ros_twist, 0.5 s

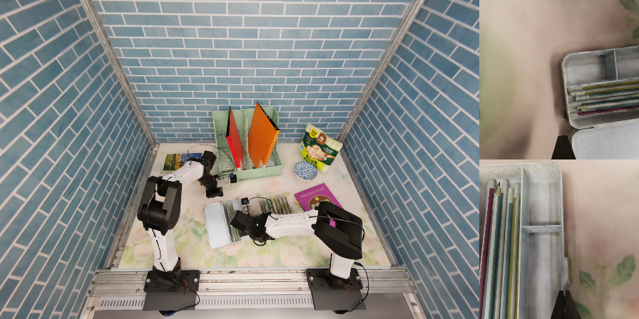R 222 20 25, 53 14 -84, 25 -97 0, 2. L 340 136 64, -2 -40 -92, -98 -16 9, 0. Camera -123 64 885, 64 -2 -77, -1 -100 1

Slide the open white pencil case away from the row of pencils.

right_twist: {linear: {x: 0.001, y: 0.026, z: -0.002}, angular: {x: 0.00, y: 0.00, z: -0.06}}
right_gripper: {position: 0.000}
left_twist: {linear: {x: 0.000, y: 0.000, z: 0.000}, angular: {x: 0.00, y: 0.00, z: 0.00}}
left_gripper: {position: 0.000}
